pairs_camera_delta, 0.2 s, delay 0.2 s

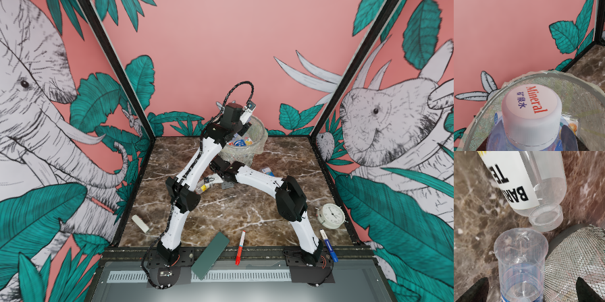R -11 144 925, -10 18 98, -20 -97 16, 78. L 80 -147 794, 42 -37 83, 75 65 -9, 53. Camera 890, 0 -63 -78

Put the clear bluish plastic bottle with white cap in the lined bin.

R: position x=+0 y=+10 z=+16 rotation rx=-0.3 ry=+0.5 rz=+0.3 | L: position x=-3 y=-9 z=-6 rotation rx=+1.8 ry=+1.0 rz=-1.0 grip=-5
